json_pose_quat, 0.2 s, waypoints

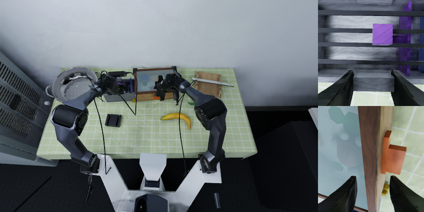R 386 -33 104, 25 38 -89, -95 -8 -31, 35. L 383 196 106, 34 3 -94, 9 -100 0, 40. Camera -142 -29 938, 46 -2 -89, 0 -100 2
{"right": {"position": [0.386, -0.033, 0.104], "rotation": [0.234, -0.734, 0.637, 0.029], "gripper": 0.035}, "left": {"position": [0.383, 0.196, 0.106], "rotation": [0.006, -0.984, -0.044, -0.175], "gripper": 0.040}}

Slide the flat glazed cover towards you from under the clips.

{"right": {"position": [0.388, -0.034, 0.088], "rotation": [0.230, -0.733, 0.639, 0.027], "gripper": 0.036}, "left": {"gripper": 0.020}}
